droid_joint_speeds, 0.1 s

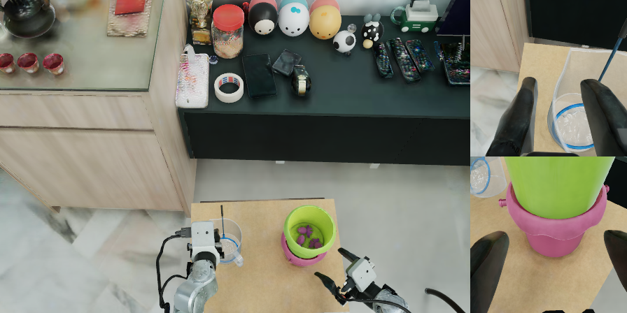R joints -6 -39 -10 -3 26 13 45, 284 -188 288, 71 60 -37, 64 -77 -2, 71. L joints -37 5 1 -10 -33 61 34, 378 106 294, 80 -1 -60, -1 -100 1, 33. Camera 59 32 1295, 46 -1 -89, -5 -100 -2

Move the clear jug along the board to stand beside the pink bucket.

[0.00, 0.00, 0.01, 0.00, 0.00, 0.00, 0.00, 0.00, -0.01, 0.00, -0.06, 0.17, 0.06, -0.17, -0.08, 0.55]
